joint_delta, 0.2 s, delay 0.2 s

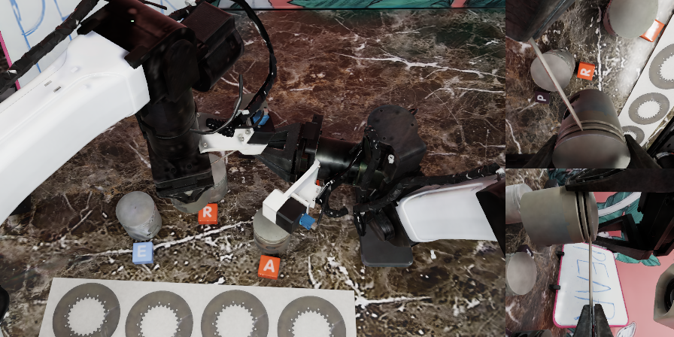R joints 27 111 45 65 -50 -83, 345 16 153, 23 97 -2, 13 -1 99, 2. L joints -34 109 105 -86 -1 40, 292 102 160, -2 1 -100, -97 -26 2, 57. Camera 5 0 713, 48 2 -88, 1 -100 -2

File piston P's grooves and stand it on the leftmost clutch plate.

R503501502501495496498 L503492489507506001459
